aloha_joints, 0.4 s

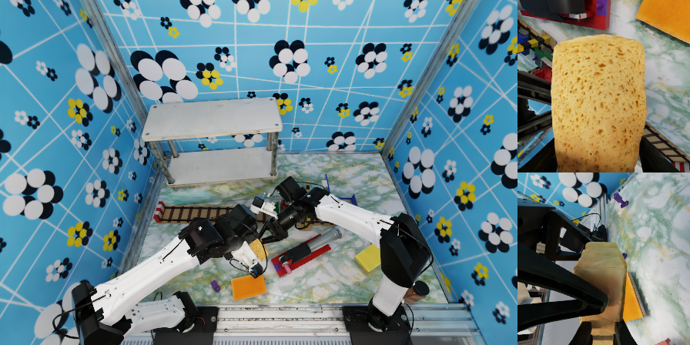R joints 42 103 78 -41 -60 -8, 191 66 184, -43 78 -46, 68 -5 -73, 20. L joints -51 65 62 -60 -11 98, 193 114 198, 43 -24 -87, -45 78 -44, 74. Camera -115 62 894, 64 1 -77, 0 -100 -1
[-0.894, 1.135, 1.091, -1.039, -0.189, 1.715, 0.78, 0.734, 1.799, 1.359, -0.719, -1.046, -0.136, 0.22]

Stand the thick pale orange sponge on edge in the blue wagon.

[-0.944, 1.105, 1.209, -1.244, -0.220, 1.566, 0.78, 0.714, 1.762, 1.342, -0.833, -1.021, -0.127, 0.14]
